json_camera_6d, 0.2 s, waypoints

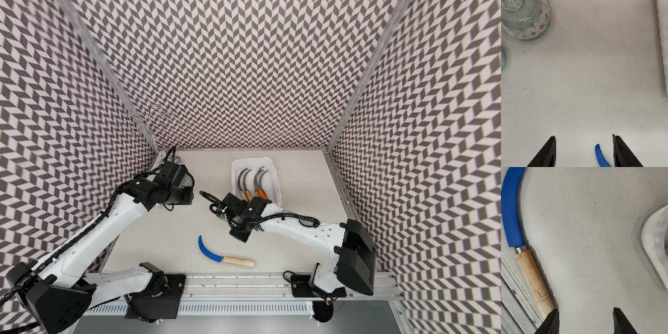R -42 250 651, -23 52 82, 42 -71 57, 40. L -264 120 671, 1 21 98, 100 1 -1, 46. Camera 798, -1 -63 -78
{"right": {"position": [-0.042, 0.250, 0.651], "rotation": [-0.879, -0.474, 0.052, 0.416, -0.709, 0.569], "gripper": 0.040}, "left": {"position": [-0.264, 0.120, 0.671], "rotation": [0.010, -0.977, 0.213, 1.000, 0.008, -0.012], "gripper": 0.046}}

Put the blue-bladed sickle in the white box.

{"right": {"position": [-0.065, 0.276, 0.620], "rotation": [-0.907, -0.414, -0.079, 0.286, -0.742, 0.607], "gripper": 0.047}, "left": {"position": [-0.264, 0.120, 0.671], "rotation": [0.010, -0.977, 0.213, 1.000, 0.008, -0.012], "gripper": 0.046}}
